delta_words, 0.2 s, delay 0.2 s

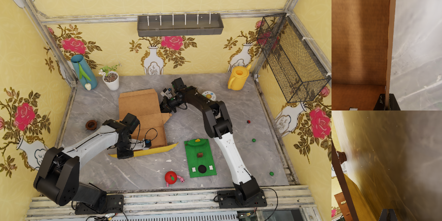R -58 903 591, -83 54 -14, 54 84 5, 0. L -193 854 324, -2 100 1, 17 2 -99, 3. Camera 919, -1 84 55, 100 2 0

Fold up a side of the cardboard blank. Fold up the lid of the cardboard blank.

R left 12 up 36 near 4 ccw 2 tipleft 1 L right 5 down 6 near 13 tipnear 6 cw 2 tipright 2 close 3
